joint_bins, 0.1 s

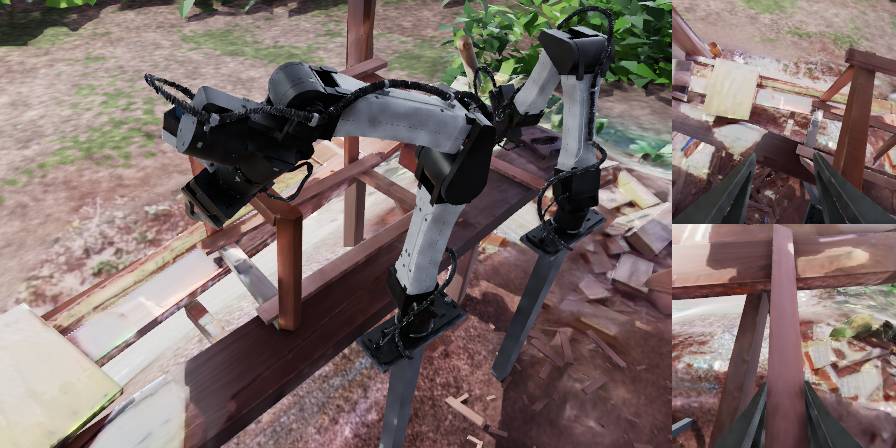R joints -22 116 43 22 -21 -23, 403 -322 -29, 68 13 -72, 17 -99 -2, 36. L joints 73 83 104 -78 31 39, 172 507 352, 63 30 -71, 43 -90 0, 60. Camera -363 667 814, 59 -42 -69, -58 -82 0

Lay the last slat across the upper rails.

127 116 129 113 126 127 0 128 128 128 128 128 128 162
